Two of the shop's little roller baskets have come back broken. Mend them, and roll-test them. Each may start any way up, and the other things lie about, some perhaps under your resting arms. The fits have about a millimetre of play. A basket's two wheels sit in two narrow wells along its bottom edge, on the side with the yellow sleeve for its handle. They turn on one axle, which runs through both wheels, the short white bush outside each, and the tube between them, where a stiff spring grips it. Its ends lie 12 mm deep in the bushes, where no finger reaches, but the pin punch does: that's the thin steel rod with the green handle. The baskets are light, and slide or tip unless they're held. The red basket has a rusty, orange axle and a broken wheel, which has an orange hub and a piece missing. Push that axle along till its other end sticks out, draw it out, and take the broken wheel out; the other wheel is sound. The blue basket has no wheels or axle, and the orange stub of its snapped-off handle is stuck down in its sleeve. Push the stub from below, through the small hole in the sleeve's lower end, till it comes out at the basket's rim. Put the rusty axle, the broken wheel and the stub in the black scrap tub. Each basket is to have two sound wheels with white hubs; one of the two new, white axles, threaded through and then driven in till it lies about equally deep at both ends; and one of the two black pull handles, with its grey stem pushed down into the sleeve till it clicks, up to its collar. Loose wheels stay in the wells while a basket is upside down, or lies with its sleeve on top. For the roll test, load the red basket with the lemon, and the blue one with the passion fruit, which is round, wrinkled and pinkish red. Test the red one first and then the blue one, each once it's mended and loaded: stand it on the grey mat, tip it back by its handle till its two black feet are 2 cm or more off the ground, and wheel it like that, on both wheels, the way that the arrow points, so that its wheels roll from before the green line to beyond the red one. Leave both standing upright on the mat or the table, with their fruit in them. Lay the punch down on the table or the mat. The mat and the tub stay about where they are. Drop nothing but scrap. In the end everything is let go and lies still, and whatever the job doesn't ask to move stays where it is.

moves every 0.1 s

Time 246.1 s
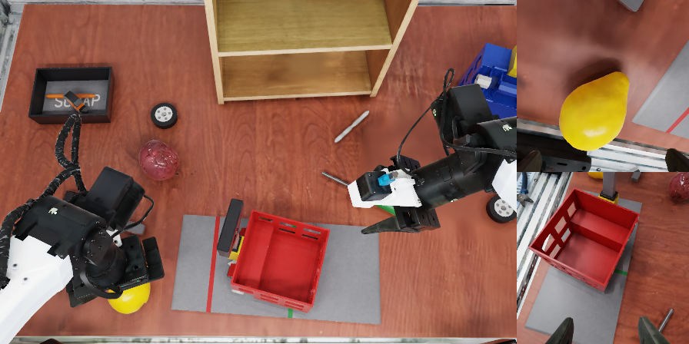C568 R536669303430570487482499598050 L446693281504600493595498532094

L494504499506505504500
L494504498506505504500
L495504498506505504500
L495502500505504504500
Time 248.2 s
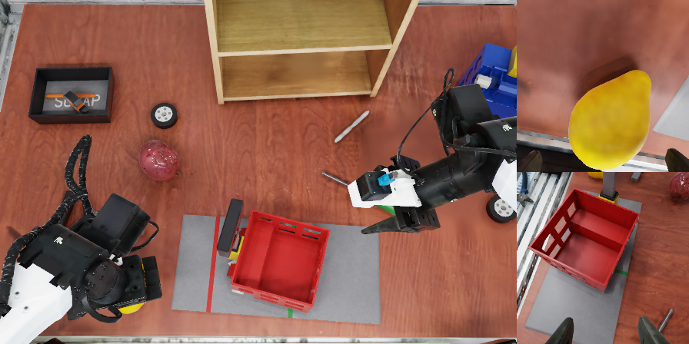C568 R536669303430570487482499598050 L444699278499600498597502525094

L502514503
L502510503
L502509503
L502509503
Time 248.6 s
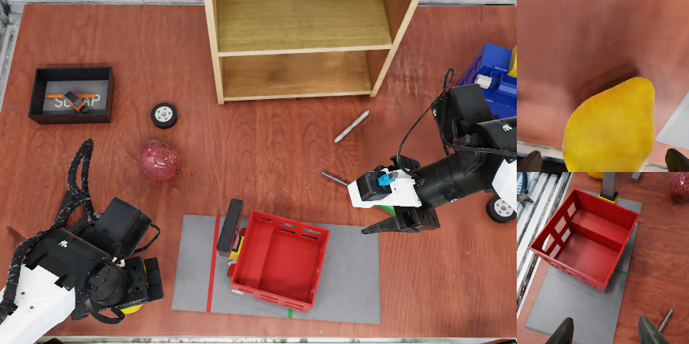C568 R536669303430570487482499598050 L444702278499600499597501526094

L501510502
L501510501
L501510502
L501510502
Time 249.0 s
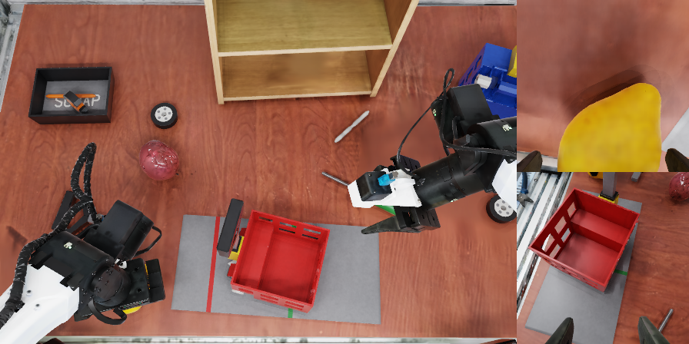C568 R536669303430570487482499598050 L444705278499600499597501526094

L501508502
L501505502
L501502501
hold
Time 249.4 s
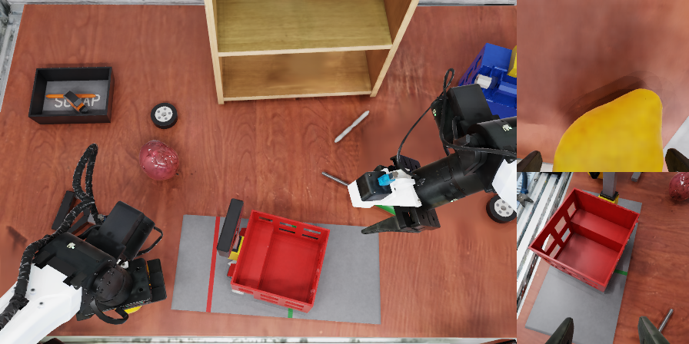C568 R536669303430570487482499598050 L445706279500600500597500526094

hold
hold
hold
hold
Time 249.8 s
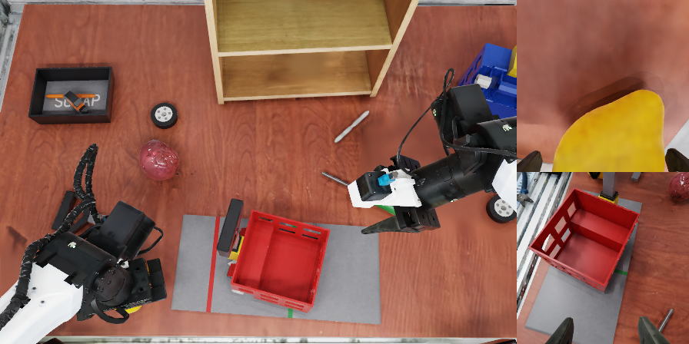C568 R536669303430570487482499598050 L444706278499600499596501527094

hold
hold
L500500500499501500460
L500500500499501500460
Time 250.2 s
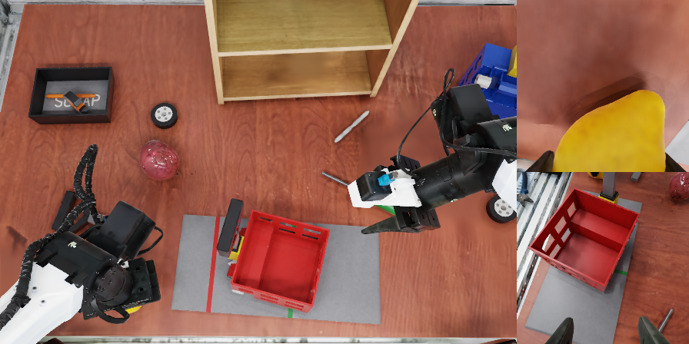C568 R536669303430570487482499598050 L444706278499600499596501527074

L500500500500501500460
L500500500500501499460
L500500500500501500460
L500500500500500500460
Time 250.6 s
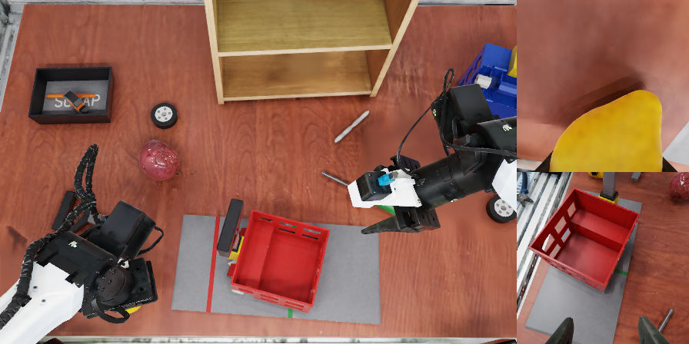C568 R536669303430570487482499598050 L444706278499600499596501527065

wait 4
L501487500500501499490
L501474500
L509468498500509499490
L517469495501517499490
L520476488499523500490
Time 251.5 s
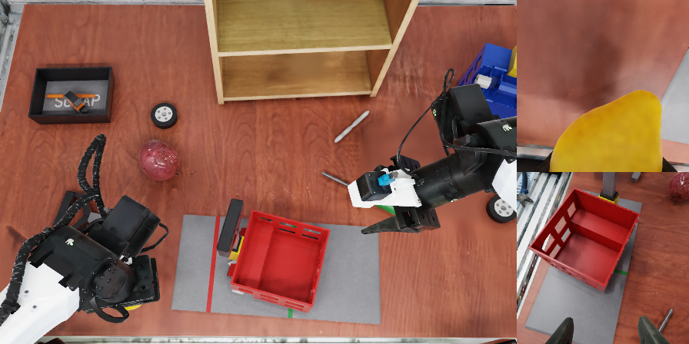C568 R536669303430570487482499598050 L448699279500600500599500516065

L519480485499524501490
L518480484499524500490
L518479483500524499490
L517477481500524499490
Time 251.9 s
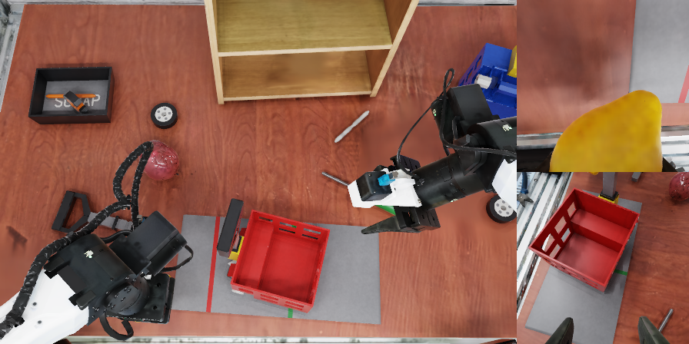C568 R536669303430570487482499598050 L454694273499600499599501489065

L517476479501524499490
L517476477501524499490
L515476475500524499490
R501498504500504499500 L514476475500524500490
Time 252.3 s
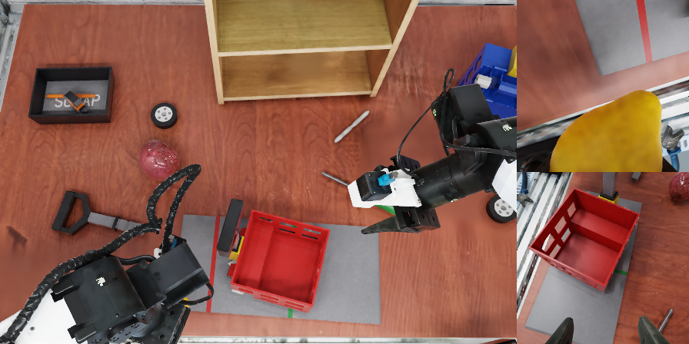C568 R536669303430570487482499598050 L460688266499600500592500462065

R502496508500508499500 L514476475500523499490
R504493515500515499500 L514476475500523499490
R505490521500521498500 L514477476500523500490
R507489525500525498500 L515478478500523500490
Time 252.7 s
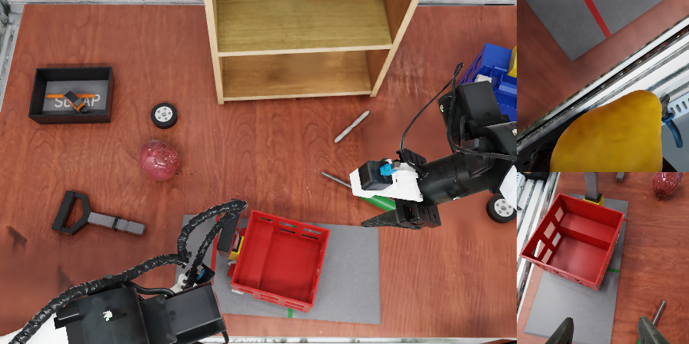C568 R536667305429570494491500600050 L464683259500600500581500441065

R507490527499527498500 L516479481500524500490
R508491528499528498500 L517480485501524500490
R508491530499528498500 L519481488501524500490
R508491531500528498500 L521483493501525500490
